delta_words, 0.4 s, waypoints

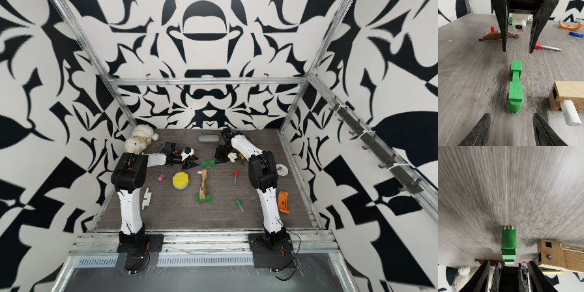R -11 736 480, -49 87 -3, 5 0 -100, 43. L -141 756 477, 94 34 8, 11 -6 -99, 46. Camera 801, 0 78 63, 100 -1 0

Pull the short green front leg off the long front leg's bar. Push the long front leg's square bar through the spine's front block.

R right 0 tipaway 0 open 1 L right 3 down 8 near 4 tipaway 4 cw 3 tipright 5 open 1
